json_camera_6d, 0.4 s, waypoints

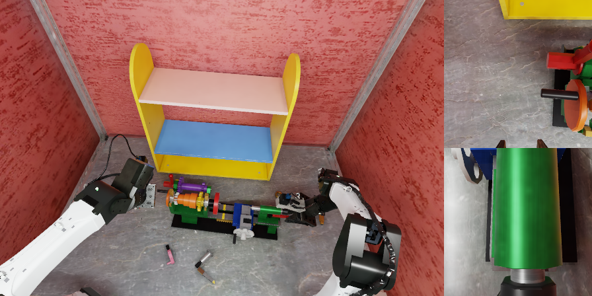R 235 246 832, -59 49 65, 11 -75 66, 28. L -247 143 743, -6 10 99, 100 5 5, 22. Camera 882, 3 -66 -75
{"right": {"position": [0.235, 0.246, 0.832], "rotation": [-0.800, -0.456, -0.389, 0.106, -0.746, 0.657], "gripper": 0.028}, "left": {"position": [-0.247, 0.143, 0.743], "rotation": [0.049, -0.994, 0.102, 0.997, 0.054, 0.051], "gripper": 0.022}}

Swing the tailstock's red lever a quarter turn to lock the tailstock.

{"right": {"position": [0.236, 0.245, 0.833], "rotation": [-0.801, -0.457, -0.388, 0.109, -0.747, 0.656], "gripper": 0.024}, "left": {"position": [-0.247, 0.143, 0.743], "rotation": [0.050, -0.994, 0.102, 0.997, 0.055, 0.049], "gripper": 0.022}}
